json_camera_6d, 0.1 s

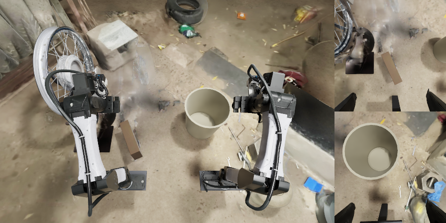R 335 -25 752, 2 0 100, 100 3 -2, 92. L -255 -31 744, 2 -6 100, 100 0 -2, 92. Camera 1213, -1 -47 -88
{"right": {"position": [0.335, -0.025, 0.752], "rotation": [0.027, -1.000, -0.003, 0.999, 0.027, -0.024], "gripper": 0.092}, "left": {"position": [-0.255, -0.031, 0.744], "rotation": [0.001, -0.998, -0.056, 1.000, 0.003, -0.019], "gripper": 0.092}}

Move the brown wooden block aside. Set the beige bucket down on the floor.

{"right": {"position": [0.338, -0.026, 0.760], "rotation": [0.029, -1.000, 0.006, 0.999, 0.029, -0.023], "gripper": 0.064}, "left": {"position": [-0.255, -0.024, 0.754], "rotation": [-0.008, -0.999, -0.049, 1.000, -0.007, -0.020], "gripper": 0.092}}
